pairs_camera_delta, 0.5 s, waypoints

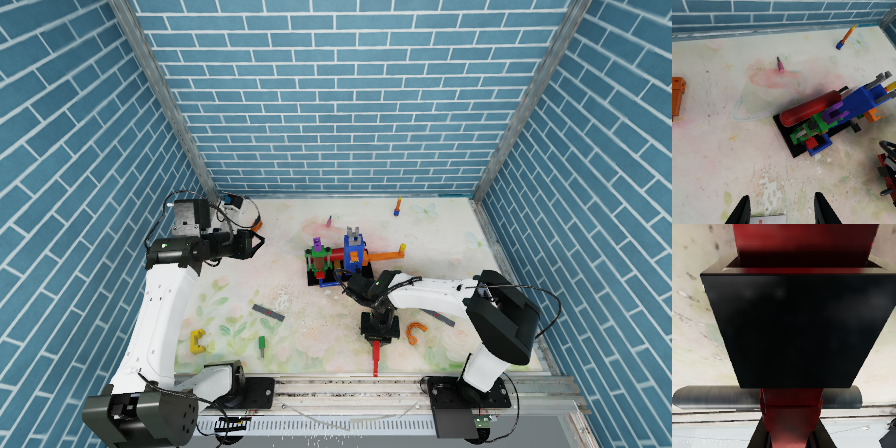R 114 338 782, -4 81 58, 99 9 -6, 18. L -212 41 713, 42 -5 91, 91 8 -42, 40. Camera 861, -1 -64 -77

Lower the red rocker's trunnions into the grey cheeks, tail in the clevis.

R: position x=-44 y=-64 z=-39 rotation rx=+7.1 ry=-16.8 rz=+13.4 grip=-18 | L: position x=+115 y=-37 z=-69 rotation rx=-0.5 ry=+29.8 rz=-4.2 grip=+1
